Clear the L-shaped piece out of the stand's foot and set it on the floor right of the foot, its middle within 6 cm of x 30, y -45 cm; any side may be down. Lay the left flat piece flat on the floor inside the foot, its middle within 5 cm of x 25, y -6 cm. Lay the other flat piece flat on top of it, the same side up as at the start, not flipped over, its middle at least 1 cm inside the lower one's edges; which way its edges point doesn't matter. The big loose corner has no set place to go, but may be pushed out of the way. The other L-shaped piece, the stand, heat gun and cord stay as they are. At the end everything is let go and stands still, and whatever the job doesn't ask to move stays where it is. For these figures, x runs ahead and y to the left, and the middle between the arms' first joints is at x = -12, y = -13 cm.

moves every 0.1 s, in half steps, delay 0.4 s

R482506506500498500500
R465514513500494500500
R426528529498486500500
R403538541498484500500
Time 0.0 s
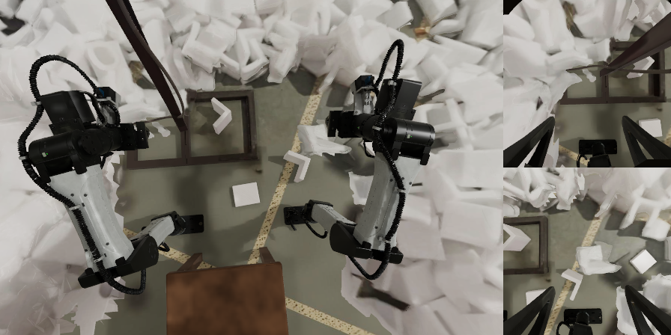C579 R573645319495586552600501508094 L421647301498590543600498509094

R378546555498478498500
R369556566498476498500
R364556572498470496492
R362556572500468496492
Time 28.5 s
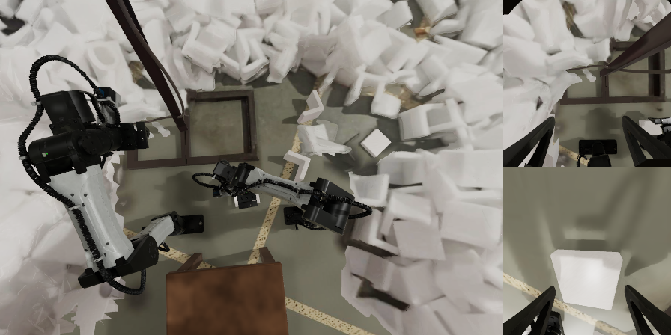C579 R500716264498599484480515597093 L421647301498590543600498509094

R503506512527504506500
R503504512520504504500
R503502514516506503500
R503500512512506501495
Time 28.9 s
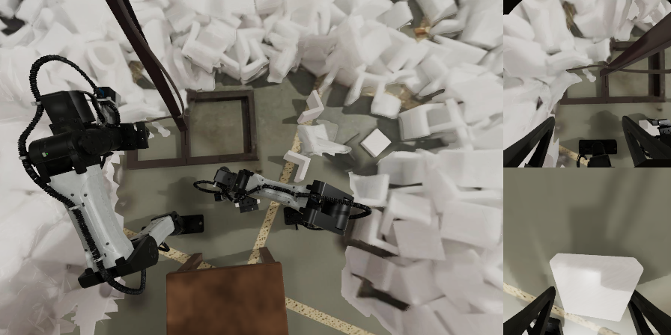C579 R501719261500599488479512597093 L421647301498590543600498509094

R505500512510504499495
R507500509508504499492
R507498507508502499492
R506498505506502499492
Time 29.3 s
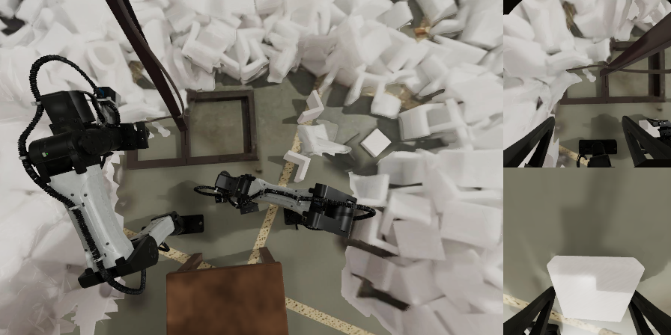C579 R501720262498600494479506598092 L421647301498590543600498509094

R506498503506502499492
R506498501504502500492
R506498501504502500492
R506496501504502500492
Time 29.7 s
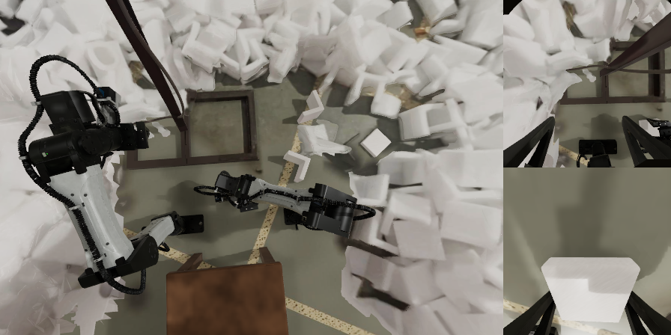C579 R501720263497600496479503598083 L421647301498590543600498509094

R506496501504502500495
R506496501504502500506
R506496501
R512480501
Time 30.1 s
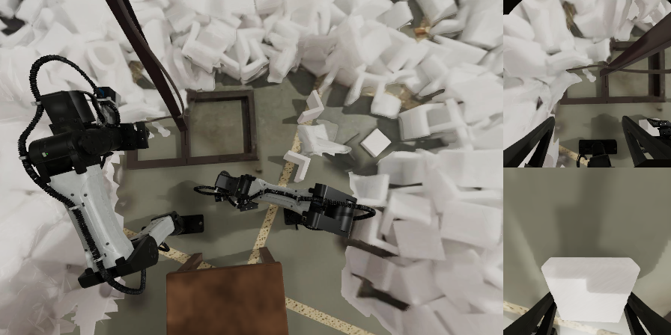C579 R501720263497600497479502598080 L421647301498590543600498509094

R516462501
R521426512
R526392522
R513380555504528500500
R505388582502552498500
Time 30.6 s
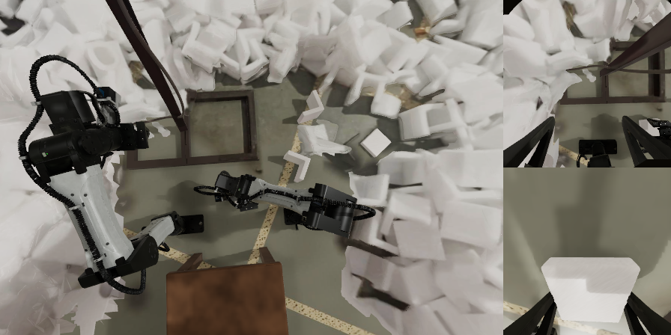C579 R501720263497600497479502598080 L421647301498590543600498509094

R500422594499580494500
R500454594497600490500
R497482585493612487500
R493488581495620488500
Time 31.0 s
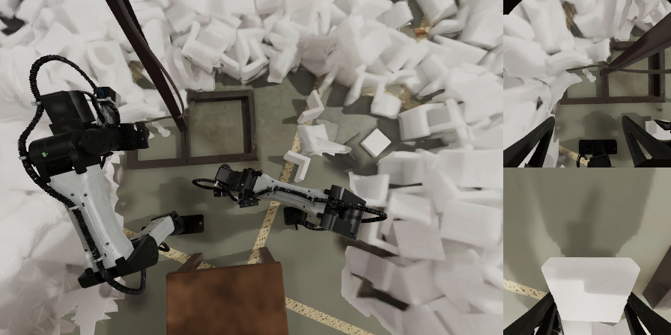C579 R500708269494600499486501599080 L421647301498590543600498509094

R487486579497624492500
R485484580499628494500
R485484580497630494500
R485484580497632494500
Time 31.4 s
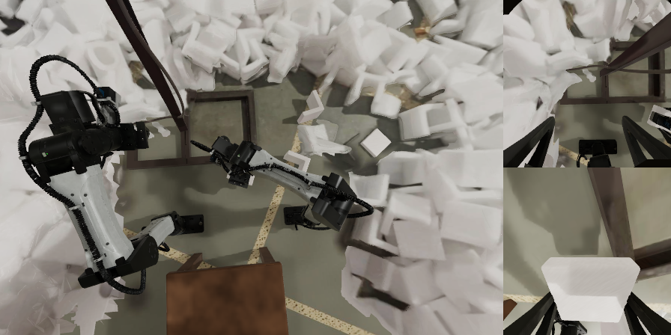C579 R497702288494600500533502594080 L421647301498590543600498509094

R483484582497632494500
R483486582495632494500
R482492590495632494500
R480498598493632493500
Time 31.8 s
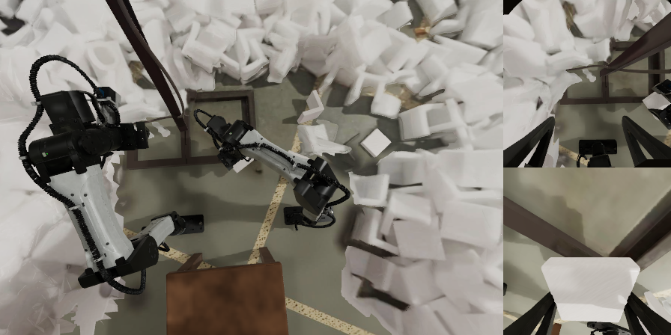C579 R493702304495600502581503559080 L421647301498590543600498509094

R478518590493606493500
R477538578491580491500
R488556545491550489500
R490564525491530489500
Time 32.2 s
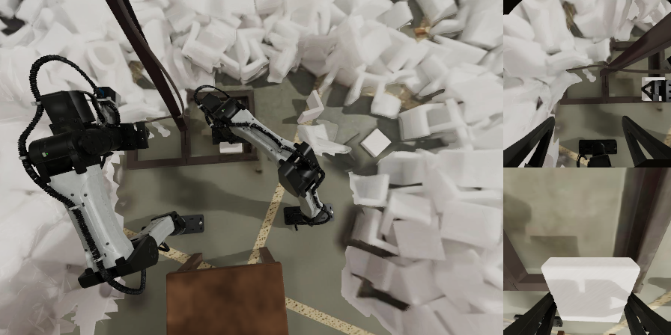C579 R488702321495600505600505501080 L421647301498590543600498509094

R502558500491518489500
R500548498495510492500
R498532496498508496500
R496528498500506496500
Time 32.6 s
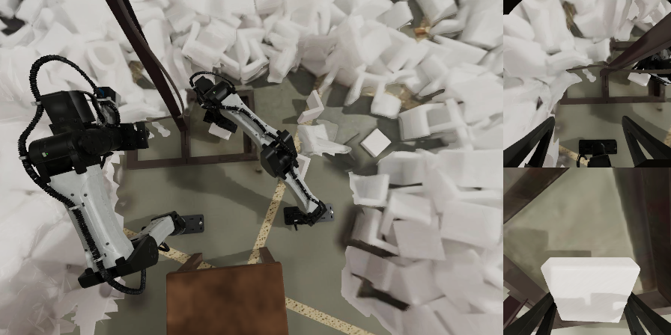C579 R482711336496600505593506464080 L421647301498590543600498509094

R498524496500504496500
R501520494498504496500
R504512496500504496500
R504508496500504496500
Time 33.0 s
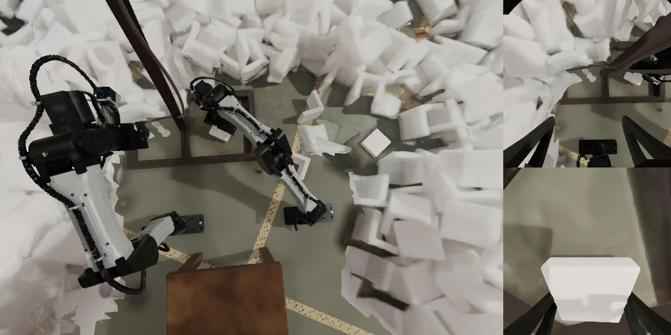C579 R481718336498600503592503460080 L421647301498590543600498509094

R503506494500504496500
R505504494498504496500
R505504494497504494500
R505502494498504496500
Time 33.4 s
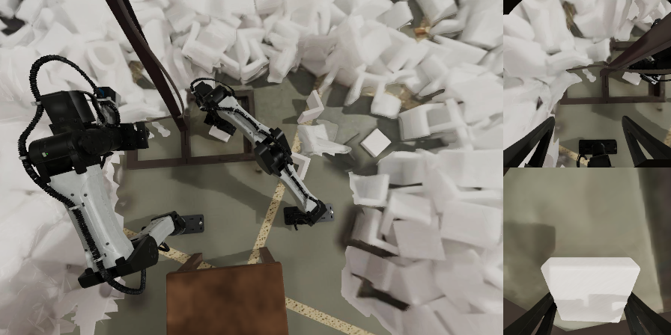C579 R481720337498600503592503460080 L421647301498590543600498509094

R505502494498504496500
R505502494
R503502494
R503500492
R503500492
R503502494
R503500494
R503500494
R503500492
R503500494
R503502492
R503502494
R503502492
R503502494
R503502492
R503500494
R503502494
R503502494500502496514
R503502492500502496514
R503502492500502496509
R505500494498504496500
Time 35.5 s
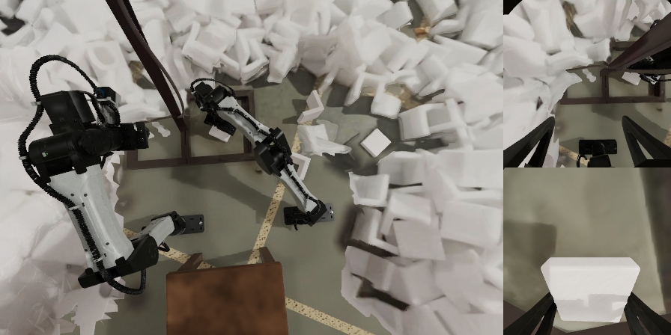C579 R481720337498600503591503460081 L421647301498590543600498509094

R505500494498504496500
R505500494500504496500
R505482494
R505464494
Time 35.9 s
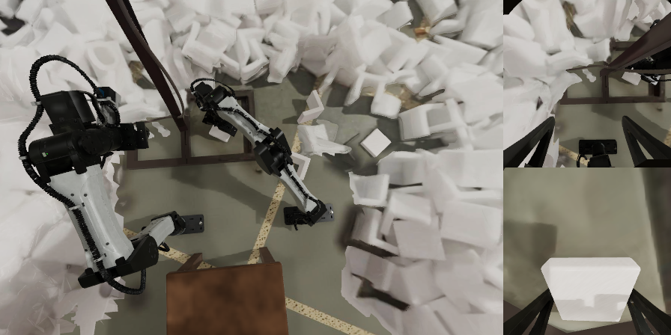C579 R481721337498600503591503460093 L421647301498590543600498509094

R509418493502504500500
R515380491506504503500
R543354482508504503500
R564324474511502507500
R602314475511498507500
R634326474508494505500
R666384469500486496500
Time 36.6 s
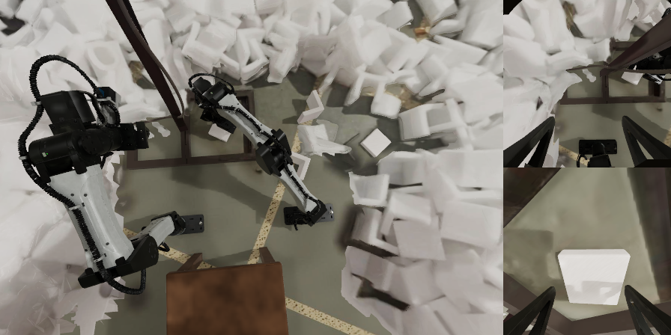C579 R480714338496600505591506460093 L421647301498590543600498509094

R675434463489480491500
R677468456485472487500
R673476457485466491500
R673472455488462495500
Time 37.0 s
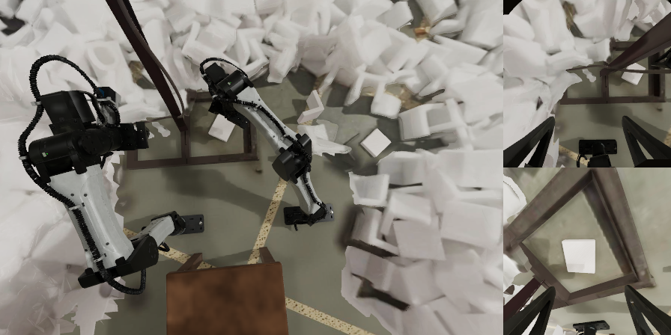C579 R494690336492599511591512459093 L421647301498590543600498509094

R671464455492458499500
R669464455496456500500
R666468451496454500500
R664472452496452498500
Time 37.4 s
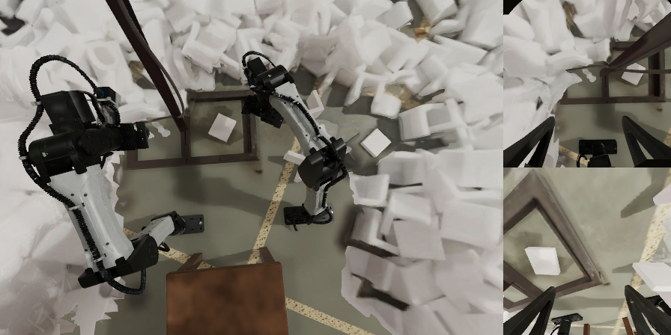C579 R522688333497600503594503465093 L421647301498590543600498509094

R663474454498450496500
R662476452497448494500
R664476448495448490500
R668476447495448486500
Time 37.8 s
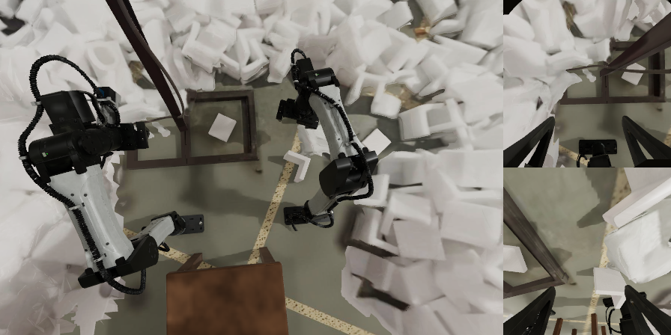C579 R551687330497600499598503478093 L421647301498590543600498509094

R668476447492450483500
R668476445488450481500
R668476449486452481500
R671476457484454481500
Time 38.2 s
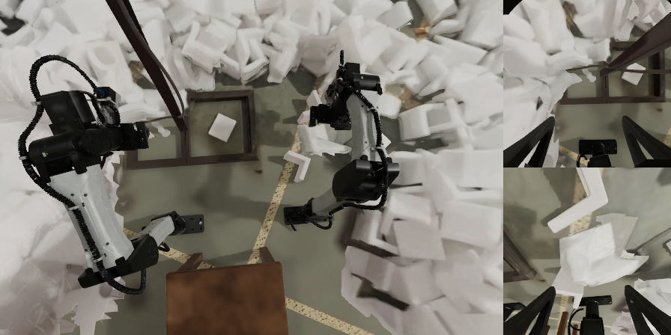C579 R577686327497600498600503494093 L421647301498590543600498509094

R671484461481456484500
R663496460477460486500
R657504458475464490500
R633524458474470496500
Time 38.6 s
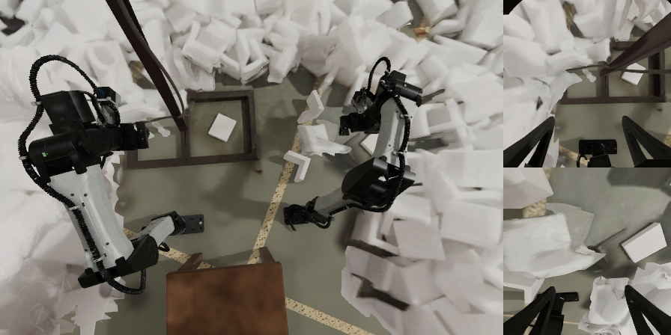C579 R605685321504600497599496510093 L421647301498590543600498509094

R615540462474474502500
R577558465475480510500
R552564475477484512500
R526556480483488508500
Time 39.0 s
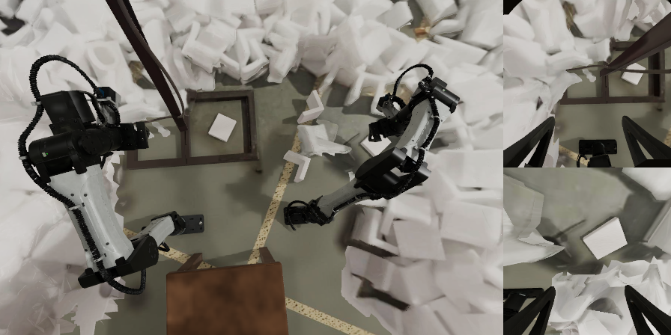C579 R632688318510599493597492523093 L421647301498590543600498509094

R517546486488492503500
R513530491494494497500
R509528489494496497500
R507520485492496497500
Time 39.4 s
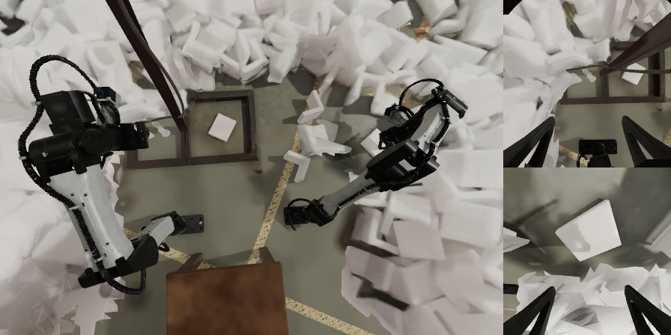C579 R644700314504598483596501530093 L421647301498590543600498509094

R507510487492498497500
R507502487492498497500
R505502486492498499500
R503502484492498499500
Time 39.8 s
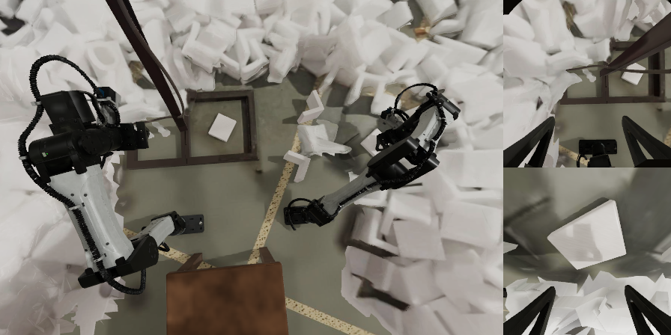C579 R645706314504598483595502532093 L421647301498590543600498509094

R505502484492498499500
R503502484492498499500
R503500484492498499500
R503502484490498499500
R502500482490498499500
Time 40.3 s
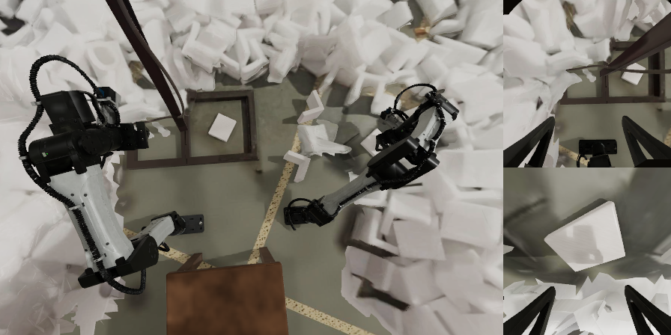C579 R646706314505598483595501532093 L421647301498590543600498509094

R502500482490498499500
R502500482490498499500
R500500482490498501500
R501500484492498501500
R501500484492498501500
R501500484492500501500
R501500484492500501500
R499500486492500501500
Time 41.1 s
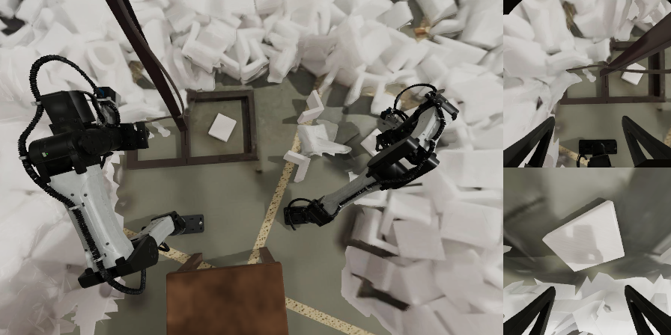C579 R646707314505598483595500532093 L421647301498590543600498509094

R499500486492500501500
R499500486492500501500
R499500486492500501500
R499500486492500501500
R499498486494500501500
R499498488
R499498490
R499496492
R501508484490500501500
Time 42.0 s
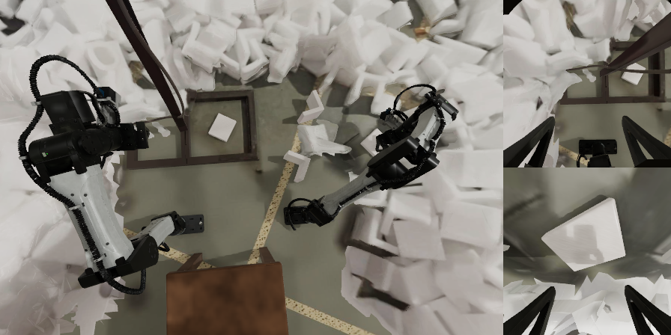C579 R646707314505598481595501533093 L421647301498590543600498509094

R504520478484498499500
R506534473476498498500
R508542473472498496500
R510546479478498496500
R511542487486498495500
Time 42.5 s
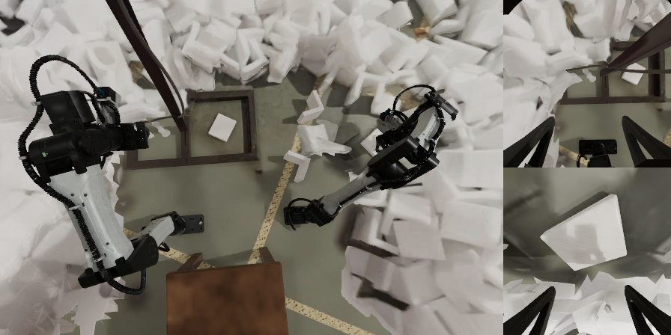C579 R646708313505598480595502533093 L421647301498590543600498509094

R511534493494500495500
R510530501497500492500
R510526505501500494500
R510524505501500494500
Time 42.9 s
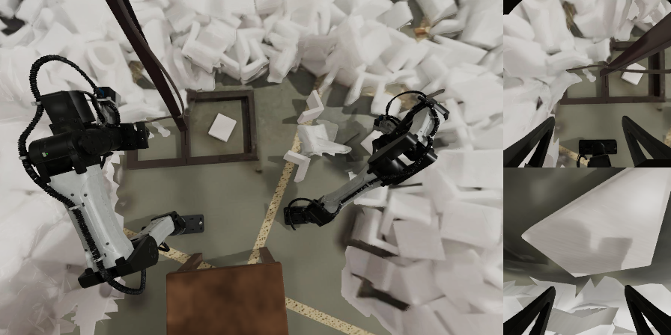C579 R646714309504595468594507533093 L421647301498590543600498509094

R503518516503500494500
R496512526503500494500
R487510539512500495500
R480510550520502498500
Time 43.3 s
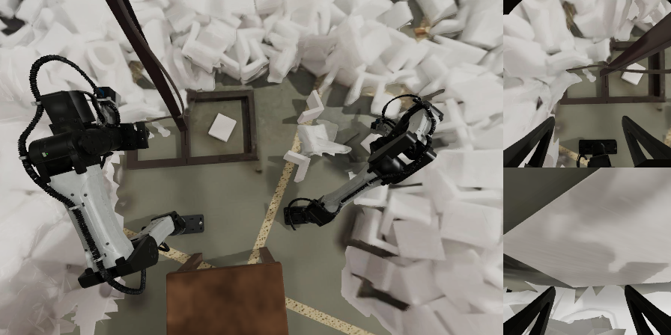C579 R646718307504593465594508533093 L421647301498590543600498509094

R471508559528502502500
R463502561535504505500
R463496561535504507500
R460494566537504509500
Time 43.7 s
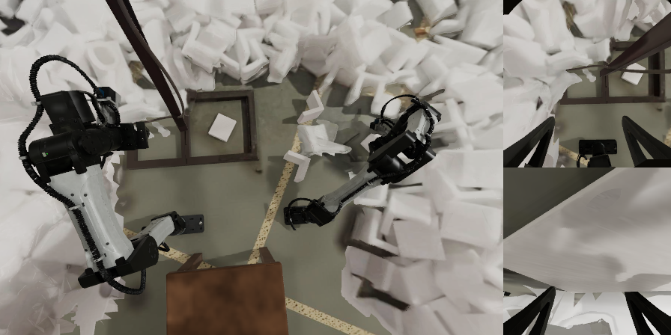C579 R646720308505594465594507534093 L421647301498590543600498509094

R461474562533502509500
R464452553529500510500
R470430547533522505500
R474408544540542501500
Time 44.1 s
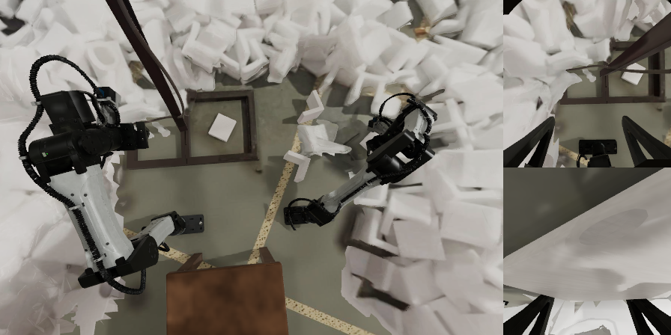C579 R645721311507595470594504533093 L421647301498590543600498509094

R476400546545568492500
R476396550551584488500
R473416559551594482500
R469444563550600480500
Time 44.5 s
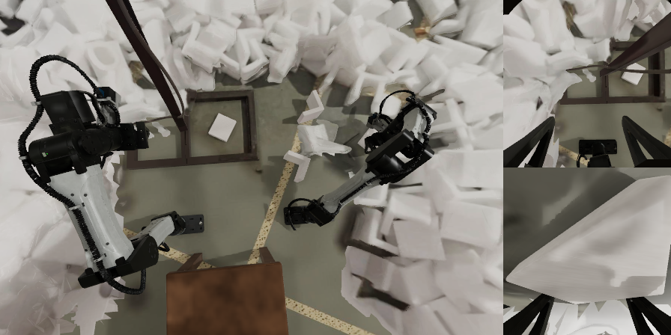C579 R642720315503597477595504530093 L421647301498590543600498509094

R472476569546598478500
R475490580546592474500
R486492573540566478500
R499488560534542481500
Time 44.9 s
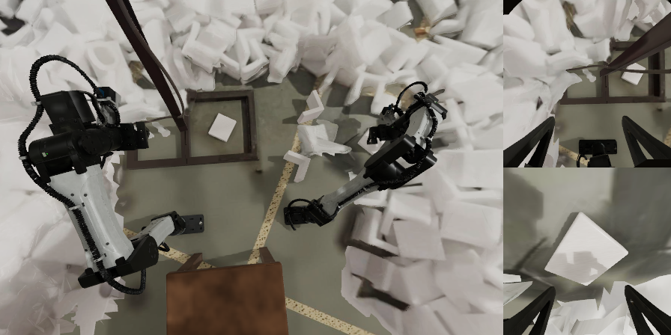C579 R641710320506599492600494494093 L421647301498590543600498509094

R510474545529526485500
R509466537525514488500
R509462531521510490500
R506462528519506490500
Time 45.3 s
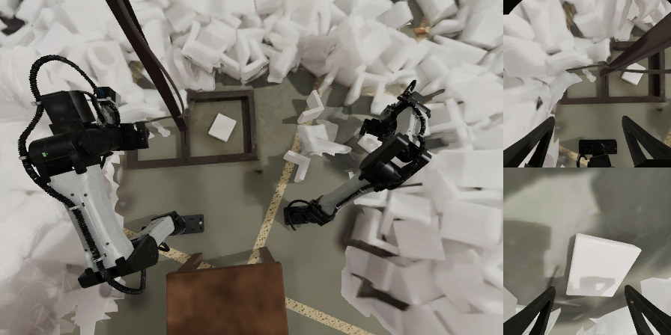C579 R637714325511599498590489458093 L421647301498590543600498509094

R504462524517506492500
R504462524517504492500
R504462524517504492500
R504462524517504492500
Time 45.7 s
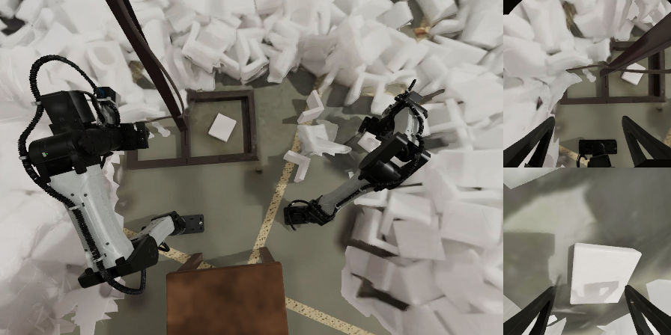C579 R638715327514599500586488451093 L421647301498590543600498509094

R504462524517504492500
R504462524517502492500
R502462524517502492500
R502462524517502492500
R502462524517502492500
R502462524517502492500
R502462524517502492500
R504464522515502493500
R502474518512502495500
R497488512506502499500
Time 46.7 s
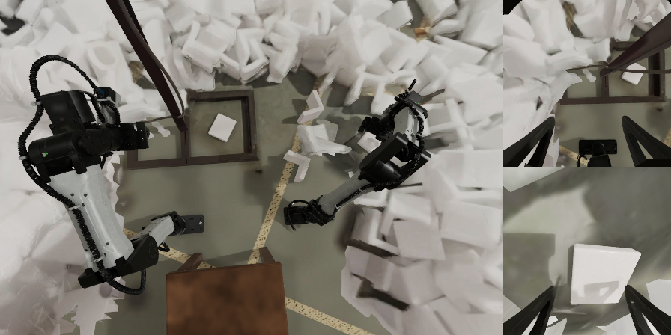C579 R638715327514599501586488450093 L421647301498590543600498509094

R495500508
R495500508
R495500508
R495500508
